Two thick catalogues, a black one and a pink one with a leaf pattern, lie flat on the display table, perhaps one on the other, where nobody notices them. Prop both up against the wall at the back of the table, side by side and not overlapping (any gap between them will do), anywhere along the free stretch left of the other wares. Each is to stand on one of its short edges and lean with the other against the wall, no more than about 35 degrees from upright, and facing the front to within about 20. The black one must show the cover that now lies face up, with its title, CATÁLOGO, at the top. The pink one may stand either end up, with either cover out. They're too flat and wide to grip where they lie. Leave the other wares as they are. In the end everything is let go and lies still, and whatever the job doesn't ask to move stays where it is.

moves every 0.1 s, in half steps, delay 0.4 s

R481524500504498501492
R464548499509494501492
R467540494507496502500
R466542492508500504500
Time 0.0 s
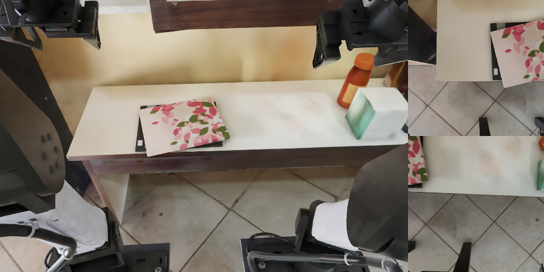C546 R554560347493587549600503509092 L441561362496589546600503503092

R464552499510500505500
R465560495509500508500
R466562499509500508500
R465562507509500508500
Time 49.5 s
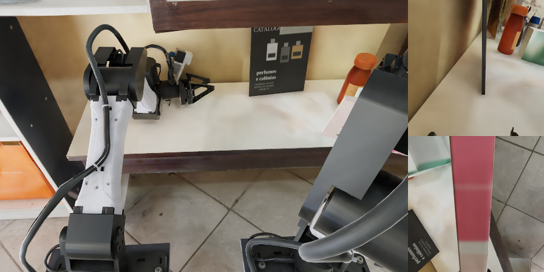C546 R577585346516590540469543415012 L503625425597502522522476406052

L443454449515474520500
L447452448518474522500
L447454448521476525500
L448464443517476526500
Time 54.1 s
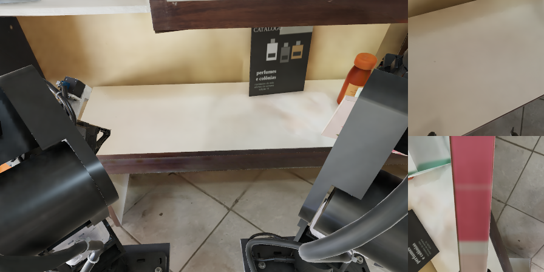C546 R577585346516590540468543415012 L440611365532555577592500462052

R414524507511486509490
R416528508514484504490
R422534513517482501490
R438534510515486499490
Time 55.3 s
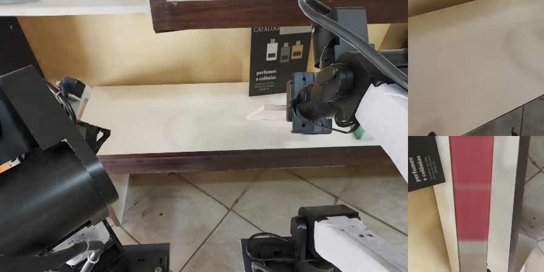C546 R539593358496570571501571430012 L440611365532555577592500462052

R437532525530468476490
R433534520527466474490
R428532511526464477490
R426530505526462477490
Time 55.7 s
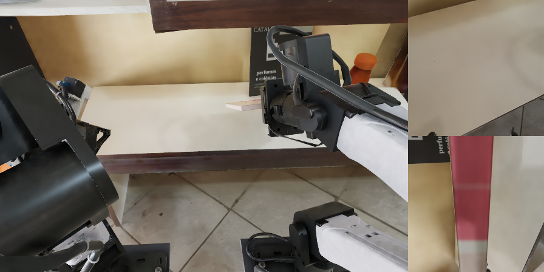C546 R529596366488554583514584447012 L440611365532555577592500462052

R423528498526460477490
R420528494524458477490
R418526489524456475490
R417526485524452475490
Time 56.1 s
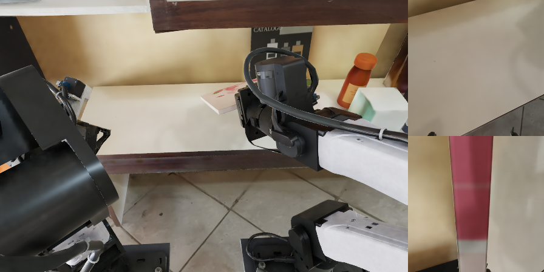C546 R518598370477541588525590465012 L440611365532555577592500462052

R417524483524450475490
R416522481525450475490
R416522481525448475490
R417520483527448474490
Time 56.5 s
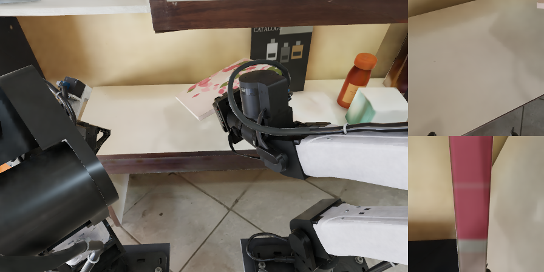C546 R503599372460529587537592487012 L440611365532555577592500462052

R419520491532450475490
R415510498536450476490
R411502510541452476490
R406494522546454479490
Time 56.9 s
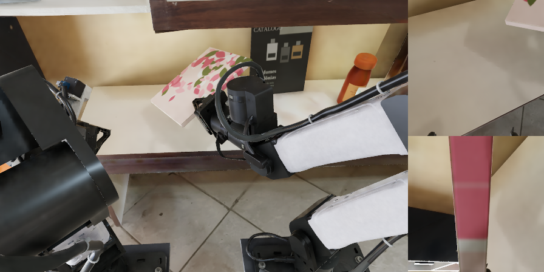C546 R492602372444523580546589507012 L440611365532555577592500462052

R404488534549458482490
R406494535549462482490
R425494522540470487490
R425494520539472490490
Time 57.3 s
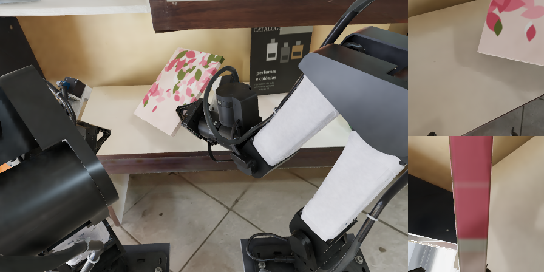C546 R481607376431519570551581528012 L440611365532555577592500462052

R419494522540474493490
R421492522538476494490
R418498518537476496490
R413496516535478499490
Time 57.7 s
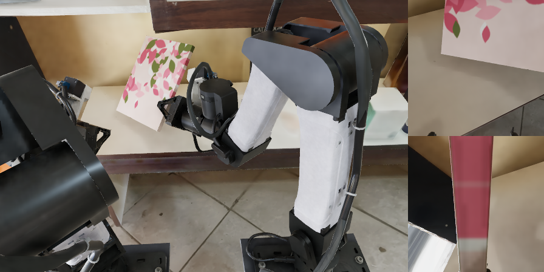C546 R471610383424514563552571547012 L440611365532555577592500462052

R423492510532480500490
R420494505528480501490
R413490505531480505490
R427488501527482506490
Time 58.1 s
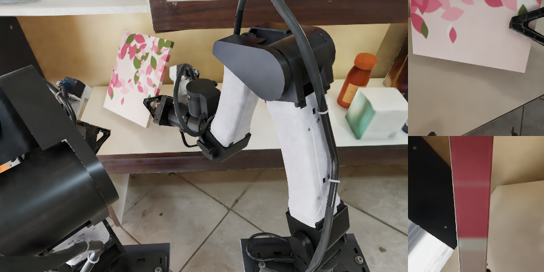C546 R460612390419505558549562562012 L440611365532555577592500462052

R423490496525480506490
R417488498526476508490
R407484505528472510490
R409484504528468510490
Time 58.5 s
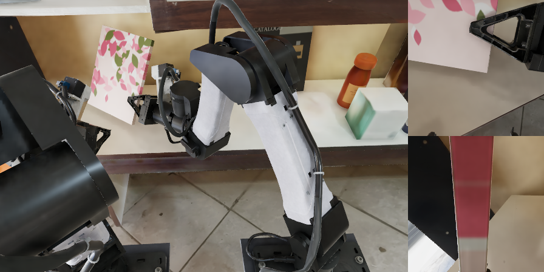C546 R449614393415499553544555571012 L440611365532555577592500462052

R426482512530464507490
R445484520529462505490
R475486525527464500490
R503490535526468496490
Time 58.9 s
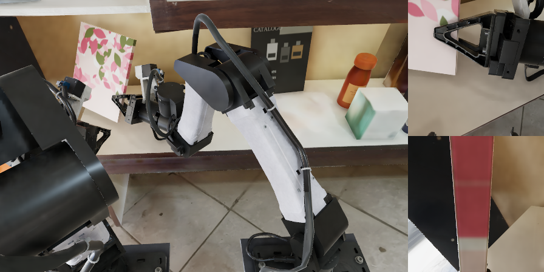C546 R437614397411490545534550580012 L440611365532555577592500462052

R526490540523474494490
R531490538524478496490
R532492527522480495490
R529496518519480494490
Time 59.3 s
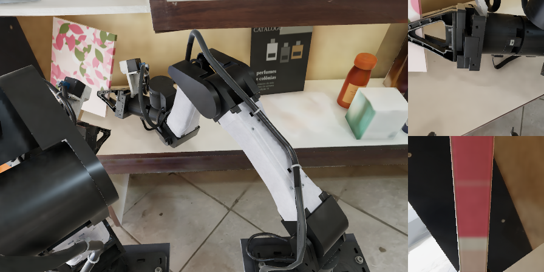C546 R430614402405485527519543589012 L440611365532555577592500462052

R528498514517482494490
R530496515518484496490
R533498517517486494490
R536500520515488495490
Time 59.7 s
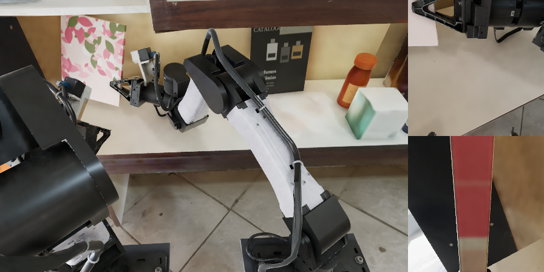C546 R436613410403485521514537592012 L440611365532555577592500462052

R538500521515488495490
R537500522515488495490
R530502522513490496490
R525504519513490496490
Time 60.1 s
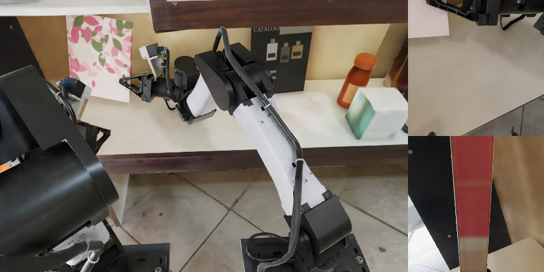C546 R443613414402487514509532594012 L440611365532555577592500462052

R513510521511490494490
R507514521511492494490
R502516518511494494490
R501518516509494495490
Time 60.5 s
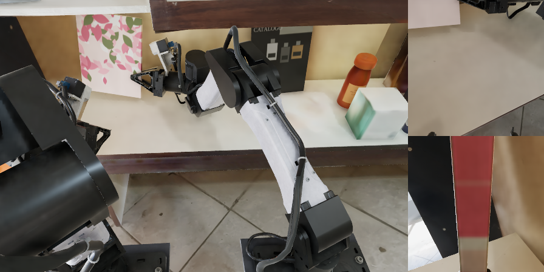C546 R449614419401489510507529596012 L440611365532555577592500462052

R502518514509494495490
R506518511509496495490
R507514508507498496490
R506514506507498496490
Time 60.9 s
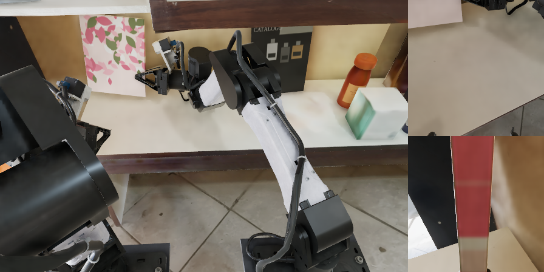C546 R449617423401492508505528596012 L440611365532555577592500462052

R504512507508498498490
R504512507508498498490
R504514507508498498490
R506516506505498496490
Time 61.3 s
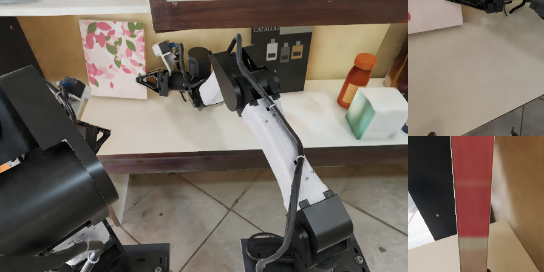C546 R449620423400495506504528596012 L440611365532555577592500462052

R506510504506498498490
R506510504
R506510504
R506510504
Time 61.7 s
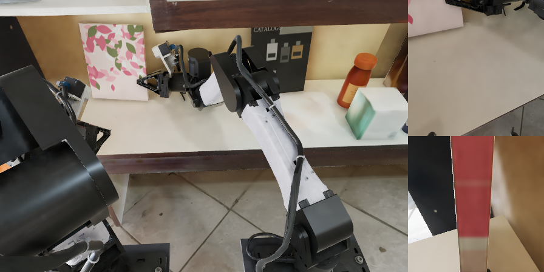C546 R449621424400496505504527596012 L440611365532555577592500462052

R505510503
R505510503
R505510503
R504510501
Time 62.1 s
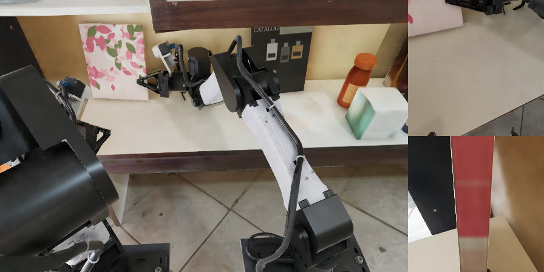C546 R450621424400497505504526596012 L440611365532555577592500462052

R504510501
R504510501
R503510501
R503510501
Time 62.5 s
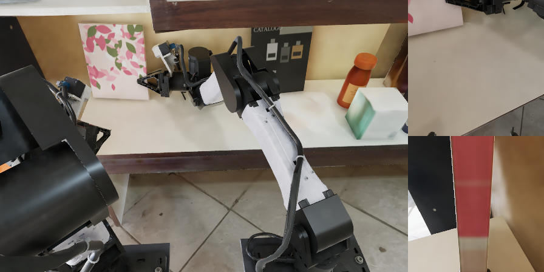C546 R450621424400496504503524597012 L440611365532555577592500462052

R503510501
R503510501
R503508501
R503508501
R503508501
R503508501
R503508501497502499540
R502508499497502499540
R500506500497502499529
R491496492
R487494487
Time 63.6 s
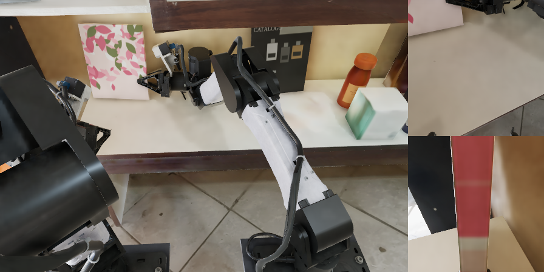C546 R450621424400496504503523597024 L440611365532555577592500462052

R487494487
R490494489
R493494492
R498490492
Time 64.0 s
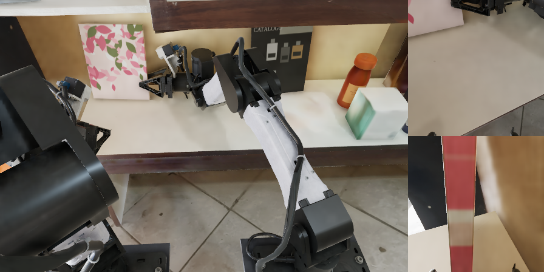C546 R452623426400497507506524597052 L440611365532555577592500462052

R502488493
R521484493
R538480494
R551478494
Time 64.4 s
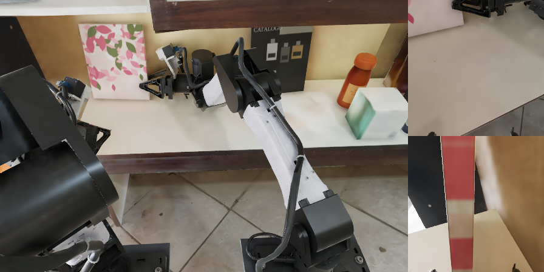C546 R452624426400498507506525597052 L440611365532555577592500462052

R558478498
R561478501502498499500
R549476503
R540476502
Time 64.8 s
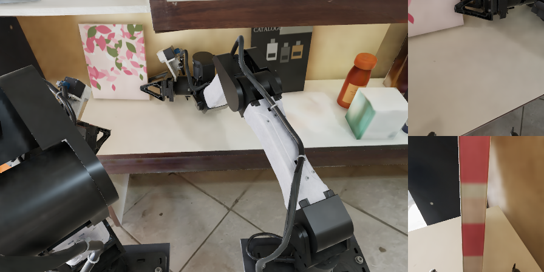C546 R454625423400498506505525597052 L440611365532555577592500462052

R534476500
R534476500
R534476500
R534474501
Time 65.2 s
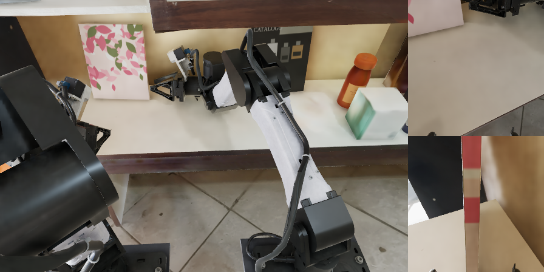C546 R461625424400498506506526596052 L440611365532555577592500462052

R534474501
R530474503
R524474503
R518474503
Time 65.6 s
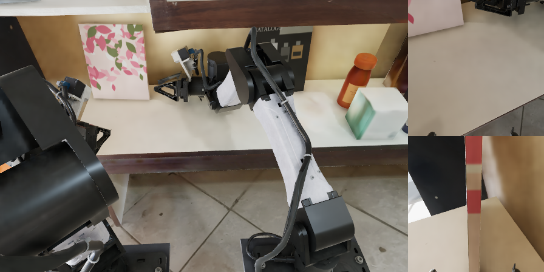C546 R464625423400499506505527596052 L440611365532555577592500462052

R516474503
R516474503
R516474503
R512474505
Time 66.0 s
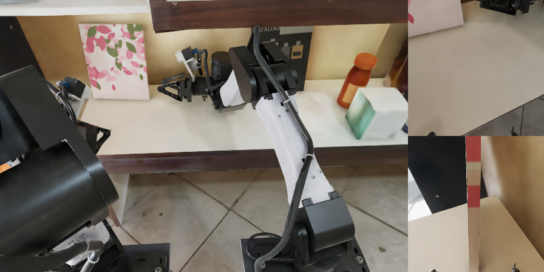C546 R466625423400499506505527596052 L440611365532555577592500462052

R506476504506498500500
R500480500
R498486501
R498496501
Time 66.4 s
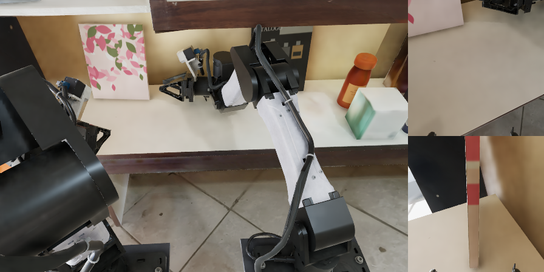C546 R468624423400499506505527596052 L440611365532555577592500462052

hold
hold
hold
hold
